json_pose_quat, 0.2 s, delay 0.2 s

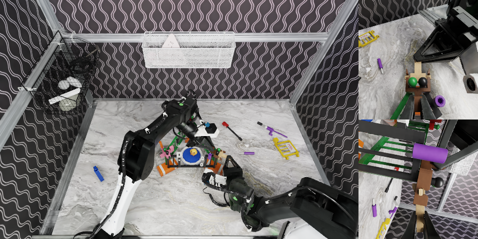R 287 -134 138, 100 1 -9, 9 17 98, 9. L 331 -66 150, -42 -76 -50, -88 48 0, 9. Camera -125 56 891, 63 1 -78, 0 -100 -1
{"right": {"position": [0.287, -0.134, 0.138], "rotation": [0.511, 0.473, 0.568, 0.438], "gripper": 0.009}, "left": {"position": [0.331, -0.066, 0.150], "rotation": [0.430, 0.442, -0.746, 0.253], "gripper": 0.009}}

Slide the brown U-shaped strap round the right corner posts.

{"right": {"position": [0.288, -0.134, 0.142], "rotation": [0.513, 0.476, 0.559, 0.445], "gripper": 0.024}, "left": {"position": [0.332, -0.065, 0.151], "rotation": [0.431, 0.437, -0.747, 0.254], "gripper": 0.000}}
